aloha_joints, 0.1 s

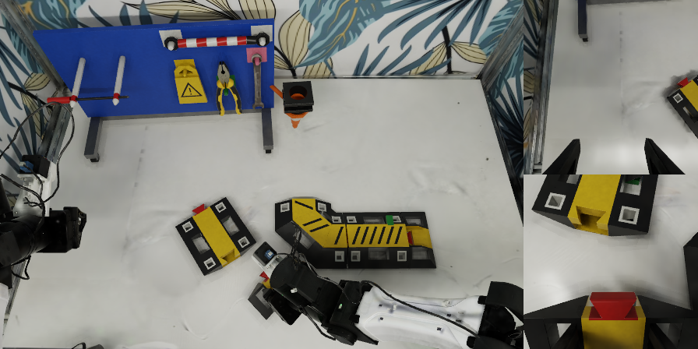R joints 61 88 33 2 9 12, 185 -12 35, 40 45 -80, 73 -68 -2, 52. L joints 19 57 58 -57 12 16, 252 357 218, 57 -1 -82, -1 -100 0, 58. Camera -10 -2 861, 48 2 -88, 1 -100 -2
[0.333, 0.998, 1.016, -0.996, 0.209, 0.274, 0.64, 1.071, 1.537, 0.581, 0.027, 0.155, 0.204, 0.57]

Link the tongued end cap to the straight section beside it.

[0.333, 0.998, 1.016, -0.996, 0.209, 0.274, 0.64, 1.085, 1.608, 0.733, -0.242, 0.169, 0.299, 0.44]
